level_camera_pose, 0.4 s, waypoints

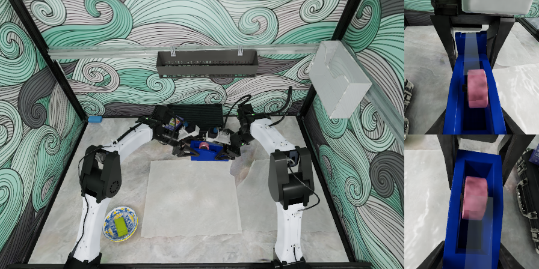R 51 757 551, -67 74 5, 1 -5 100, 56. L -32 748 559, 88 46 -12, -12 -2 -99, 53. Camera 896, -1 76 65, 100 1 0
R513689388433574505501495600056 L492687390588546488488498401053

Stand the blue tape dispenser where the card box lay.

R511687387428569503500496600015 L492685390588546488488498401012
